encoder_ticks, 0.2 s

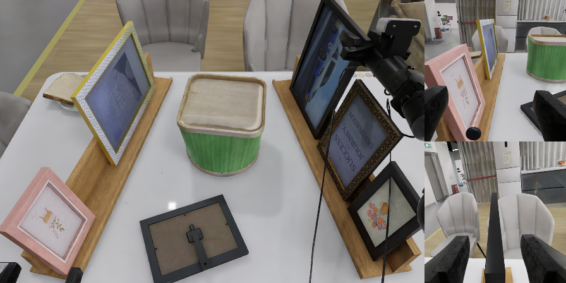R joints -9 126 -117 -71 -20 79, 666 -329 318, 99 16 -1, 16 -98 -12, 51. L joints -3 0 3 2 5 0, 183 282 186, 100 -5 -6, -6 -100 -6, 83. Camera 3 6 706, 67 1 -75, 0 -100 -1
1946,3485,720,1235,1822,2944,51,2013,2052,2084,2070,2099,2050,83

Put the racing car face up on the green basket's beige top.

1951,3486,719,1236,1829,2942,46,2013,2052,2084,2070,2099,2050,83
